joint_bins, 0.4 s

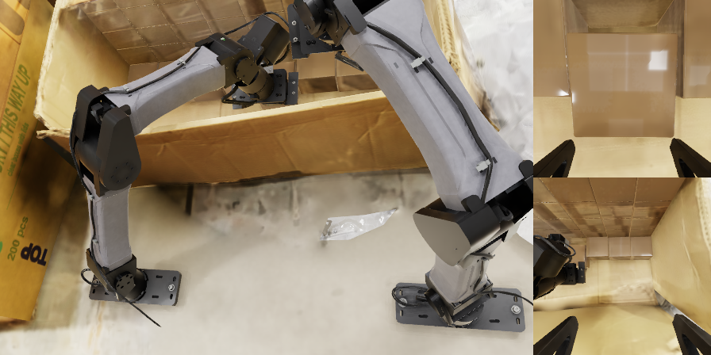R joints 36 96 125 -89 21 30, 317 -148 361, 58 0 -82, 1 -100 1, 92. L joints -37 126 103 -52 -10 -36, 410 42 69, 32 0 -95, 0 -100 0, 92. Camera -115 -204 853, 38 27 -88, 10 -96 -25

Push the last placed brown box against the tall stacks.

128 128 128 128 128 128 254 128 129 129 128 128 128 255
